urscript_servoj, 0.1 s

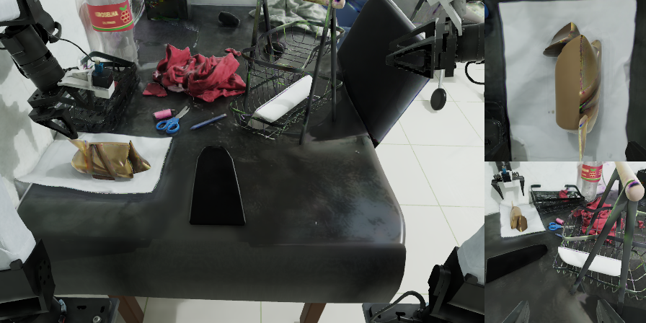R joints -19 101 95 -75 -71 -81, 374 -269 289, 35 88 -33, 93 -38 0, 55. L joints 11 110 98 -79 14 103, 357 340 141, 2 -24 -97, -100 3 -3, 92. Camera -184 -3 560, 71 1 -70, 2 -100 1
servoj([-0.3282, 1.7589, 1.6504, -1.3150, -1.2345, -1.4125]) # right
rq_move(106) # right
servoj([0.1993, 1.9190, 1.7064, -1.3850, 0.2478, 1.7977]) # left
rq_move(6) # left

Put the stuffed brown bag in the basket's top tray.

rq_move(105) # right
servoj([0.2078, 1.9344, 1.7192, -1.4305, 0.2570, 1.8069]) # left
rq_move(4) # left
